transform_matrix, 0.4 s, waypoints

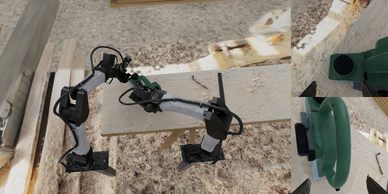R 303 -57 164, 72 -14 -68, 33 -79 52, 77. L 484 74 128, 42 -60 -68, -81 -59 1, 63. Camera -152 -4 932, 50 -2 -87, -7 -100 -2
right matrix: 0.604 0.334 0.723 0.303 0.601 -0.787 -0.139 -0.057 0.523 0.519 -0.676 0.164; gripper: 0.077
left matrix: 0.406 -0.810 0.424 0.484 -0.544 -0.587 -0.600 0.074 0.734 0.013 -0.678 0.128; gripper: 0.063

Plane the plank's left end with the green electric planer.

right matrix: 0.592 0.188 0.784 0.340 0.586 -0.768 -0.258 -0.070 0.553 0.612 -0.565 0.126; gripper: 0.078
left matrix: 0.388 -0.829 0.402 0.505 -0.551 -0.558 -0.621 0.040 0.739 0.020 -0.673 0.082
